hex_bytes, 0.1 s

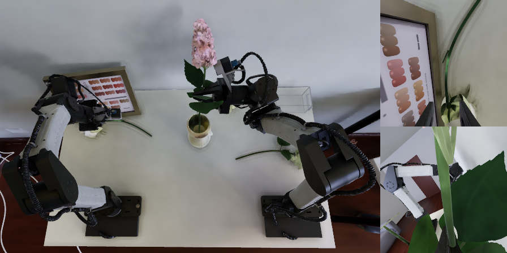R -8 636 307, -99 -10 -5, -9 51 86, 0. L -360 818 311, 16 96 23, 6 22 -97, 32. Camera 910, -4 95 32, 100 4 0

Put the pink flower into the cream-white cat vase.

7DE8117FD800800800FFF8047FC806800800800AA1
